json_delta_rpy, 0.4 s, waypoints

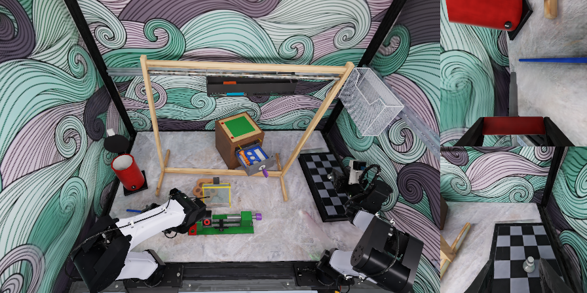R 342 -432 174, 98 2 -22, 3 -100 2, 45. L 172 327 136, 35 77 -54, -10 -54 -84, 61. Camera -128 68 888, 65 0 -76, -1 -100 0

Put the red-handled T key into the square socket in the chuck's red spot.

{"right": {"position": {"x": -28.1, "y": 60.4, "z": -15.0}, "rotation": {"roll": -0.1, "pitch": 4.2, "yaw": 12.8}}, "left": {"position": {"x": 14.9, "y": -14.1, "z": 30.7}, "rotation": {"roll": 9.1, "pitch": 2.5, "yaw": -12.6}, "grip": 0.55}}
